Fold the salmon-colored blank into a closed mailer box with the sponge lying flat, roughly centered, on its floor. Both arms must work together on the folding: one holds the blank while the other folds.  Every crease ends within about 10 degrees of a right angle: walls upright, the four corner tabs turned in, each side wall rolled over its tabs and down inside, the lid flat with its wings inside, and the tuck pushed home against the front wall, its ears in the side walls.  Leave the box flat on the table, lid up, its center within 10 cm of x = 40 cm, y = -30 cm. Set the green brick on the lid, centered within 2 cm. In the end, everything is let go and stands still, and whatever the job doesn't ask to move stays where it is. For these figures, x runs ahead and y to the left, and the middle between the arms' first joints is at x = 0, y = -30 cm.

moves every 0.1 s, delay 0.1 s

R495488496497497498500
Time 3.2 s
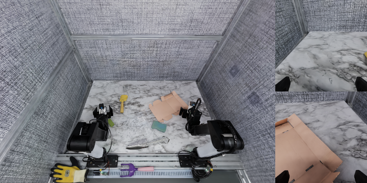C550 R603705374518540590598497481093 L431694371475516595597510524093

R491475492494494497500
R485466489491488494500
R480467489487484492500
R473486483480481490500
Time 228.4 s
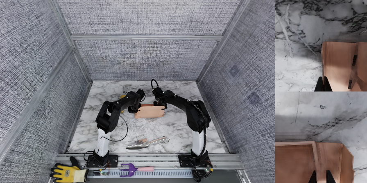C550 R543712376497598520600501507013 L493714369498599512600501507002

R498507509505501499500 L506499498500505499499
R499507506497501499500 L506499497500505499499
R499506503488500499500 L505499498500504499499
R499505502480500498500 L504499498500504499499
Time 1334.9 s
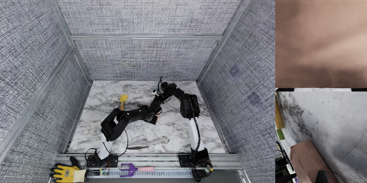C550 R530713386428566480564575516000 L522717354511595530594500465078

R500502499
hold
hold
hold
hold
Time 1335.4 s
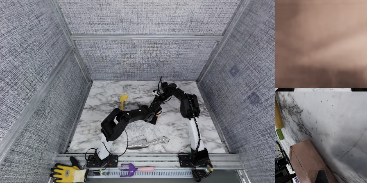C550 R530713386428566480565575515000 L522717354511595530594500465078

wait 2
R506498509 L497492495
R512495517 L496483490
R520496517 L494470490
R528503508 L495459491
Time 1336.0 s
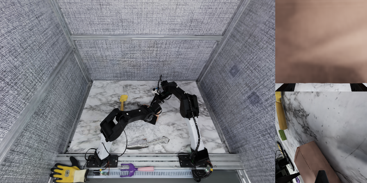C550 R530709391427566482564575519000 L521714353511595531594500465078

R539510494495506501500 L493461493
R544510488496510503500 L494464495
R536507487498510504500 L493475495
R533489497505513507500 L487482496
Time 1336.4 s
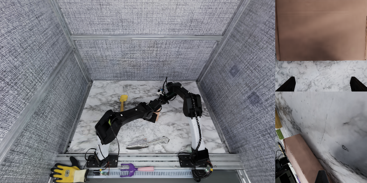C550 R545715385427566480566575504000 L520703352512594531594500465078

R531480504510515510500 L482486497
R529481501508515510500 L482488498
R529485500507515510500 L471494496499495501500
R530488499506515510500 L463502495498490502500
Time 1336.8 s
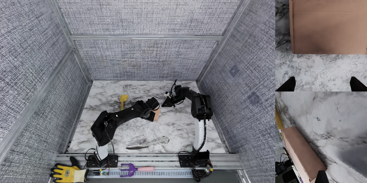C550 R555712383422562495563578498000 L514699352512594532595499467078

R520490499505511508500 L470505495497491502500
R514489496505510508500 L469504497498488501500
R510489493506510508500 L466504497498486500500
R508490486505510508500 L461506496498484500500
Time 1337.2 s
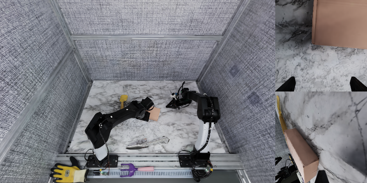C550 R562712379419559505558581491000 L503701350507595529597500477078

R505490484505511508500 L459504499499481499494
R503490486506512508500 L460504499499481499494
R500491486506512508500 L462505499499482500500
R497492481507512508500 L460506500499481500500
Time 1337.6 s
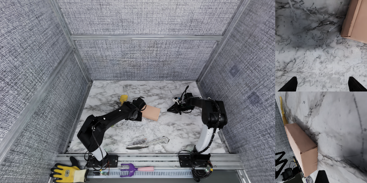C550 R562712369418556513554583484000 L489702350502596528600499496073

R495492478507513508500 L459506500499480500500
R494492477507513507500 L460507499499481501500
R493491477507509506500 L460506499499482501494
R493491477508505505500 L459506498499482501494
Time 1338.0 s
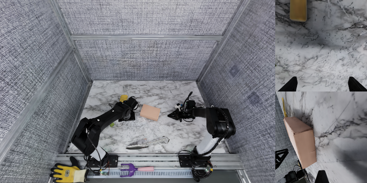C550 R561713357418552524548585478000 L477704349497596526599499516070

R492493475507502503500 L459507498499482501500
R493494484506500503500 L458507498499481501500
R496494496506500502500 L460507498499482501500
R498495504506500502500 L462507498498483501500
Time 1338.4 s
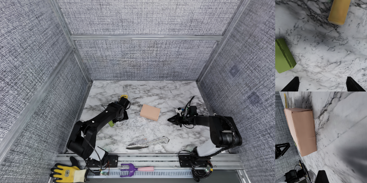C550 R559712350418550527546586479000 L463706349492597523594499535067

R498496503505500502500 L474505498499488501500
R498497502504499502500 L479504498499491501493
R498497501504499502500 L482504498499492501493
R498497501503499501500 L481504498499492501500
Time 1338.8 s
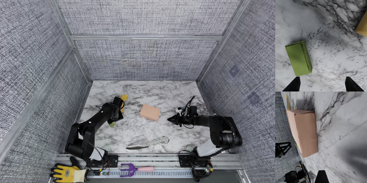C550 R559711351418550529546587480000 L455707349490597522589499546061

R499498500 L483504498499492501500
R499498500 L486504498499494501500
L488504498499495501500
L489504499499495501500
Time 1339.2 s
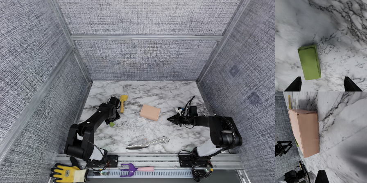C550 R559711351417548529545587482000 L450707349488597520586499552060

L490504498498495501500
L490504498498496501500
L492504498498496501500
L495504498498497501500
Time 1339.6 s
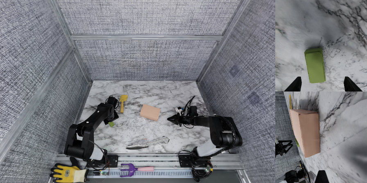C550 R559711351417548529545588482000 L447707349487597520583500555060

L497504498
L498504498
L498504498
L499504498
L499503498
L499503498
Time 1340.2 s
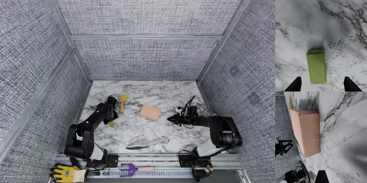C550 R559711351417548529545588483000 L447707349487597520583499556060

L499503498
L499502498
L499501498
hold
